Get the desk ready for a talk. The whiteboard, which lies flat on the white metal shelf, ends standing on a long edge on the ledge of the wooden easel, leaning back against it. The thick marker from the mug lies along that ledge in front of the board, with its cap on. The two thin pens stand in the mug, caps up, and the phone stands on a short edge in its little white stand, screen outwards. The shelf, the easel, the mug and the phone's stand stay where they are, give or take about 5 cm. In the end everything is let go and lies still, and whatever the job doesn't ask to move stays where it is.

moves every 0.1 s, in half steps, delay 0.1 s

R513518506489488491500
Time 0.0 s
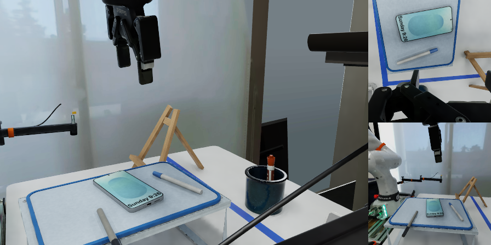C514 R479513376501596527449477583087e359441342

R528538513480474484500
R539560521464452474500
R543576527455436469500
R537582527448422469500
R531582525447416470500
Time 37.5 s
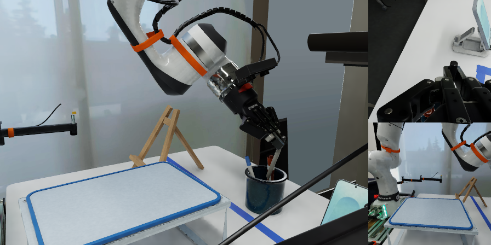C514 R557559413560567456433511427011e437448386

R514568511
R516552513
R513530513
R511514512
R501504508500498500514
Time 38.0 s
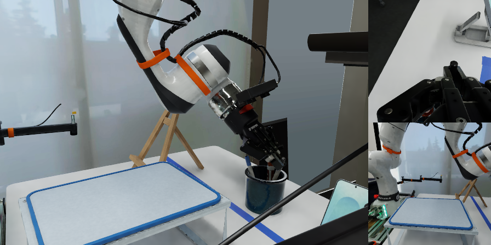C514 R558568413559567456433511427011e442453389

R493498505500498503513
R492498504500498503513
R493498502500498503505
R493498502
R493498502
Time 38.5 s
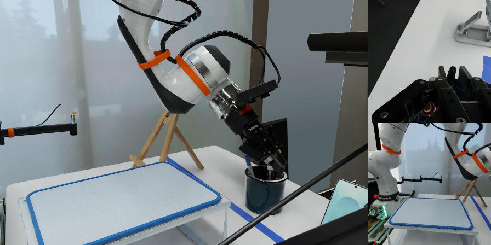C514 R558568413559567456433511427024e442453389

R493498502
R492498501
R493500502
R493498499
R494498498
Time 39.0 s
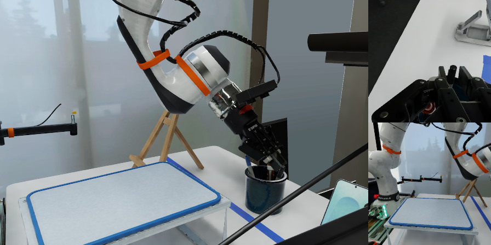C514 R557569414559568456433511427024e441453390

R495498496
R494500498
R494500498
R496500499
hold
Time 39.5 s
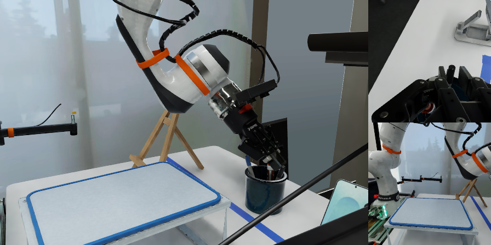C514 R557568414559568457433511426024e441452389

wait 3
R488484498
R475466496500502503500
R454446486
R439430479500500500500
R400426474503504500500
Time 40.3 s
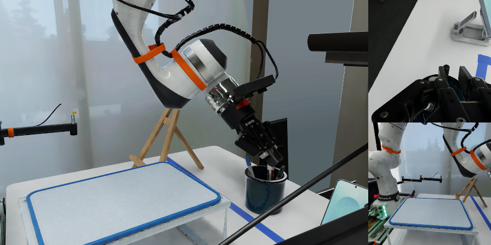C514 R553563413558569457433511427024e435448387

R366428472504508501500
R333434484516520505500
R313438493525530507500
R305444502536546506500
R303450508542558505500
